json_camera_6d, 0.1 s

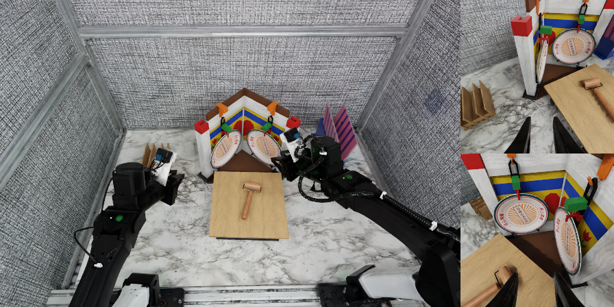R 157 12 811, -57 -25 78, 78 -46 42, 40. L -156 65 743, 43 -33 84, 88 36 -31, 24. Camera 873, 0 -65 -76
{"right": {"position": [0.157, 0.012, 0.811], "rotation": [-0.255, -0.851, -0.460, 0.780, -0.462, 0.423], "gripper": 0.040}, "left": {"position": [-0.156, 0.065, 0.743], "rotation": [0.202, -0.872, -0.447, 0.878, 0.363, -0.311], "gripper": 0.024}}

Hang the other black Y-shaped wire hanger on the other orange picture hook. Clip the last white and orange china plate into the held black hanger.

{"right": {"position": [0.191, 0.056, 0.813], "rotation": [-0.301, -0.885, -0.355, 0.792, -0.439, 0.424], "gripper": 0.040}, "left": {"position": [-0.156, 0.065, 0.743], "rotation": [0.202, -0.872, -0.447, 0.878, 0.363, -0.313], "gripper": 0.024}}
